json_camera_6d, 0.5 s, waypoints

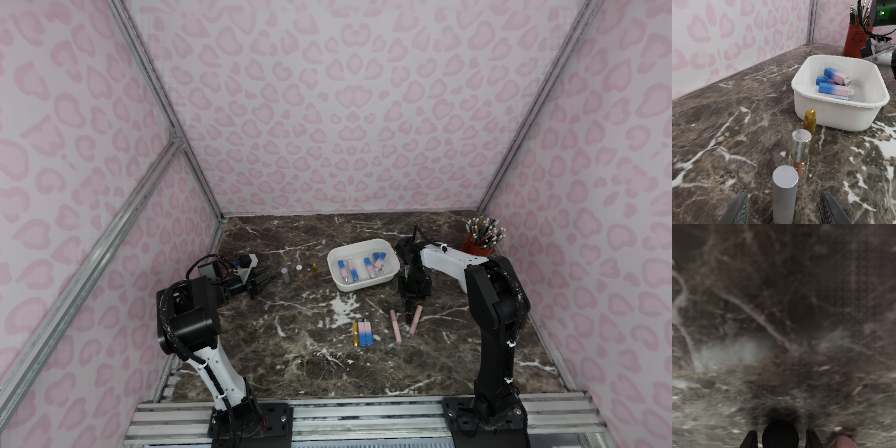R 247 264 929, -2 77 63, 99 10 -10, 29. L -219 161 911, 84 -29 46, 53 61 -58, 42. Camera 893, -1 -66 -75
{"right": {"position": [0.247, 0.264, 0.929], "rotation": [0.145, -0.623, 0.768, 0.989, 0.105, -0.102], "gripper": 0.029}, "left": {"position": [-0.219, 0.161, 0.911], "rotation": [0.107, -0.735, -0.670, 0.534, 0.611, -0.584], "gripper": 0.042}}

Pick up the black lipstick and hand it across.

{"right": {"position": [0.246, 0.263, 0.931], "rotation": [0.148, -0.622, 0.769, 0.989, 0.107, -0.103], "gripper": 0.028}, "left": {"position": [-0.218, 0.149, 0.901], "rotation": [0.106, -0.708, -0.698, 0.516, 0.639, -0.570], "gripper": 0.042}}
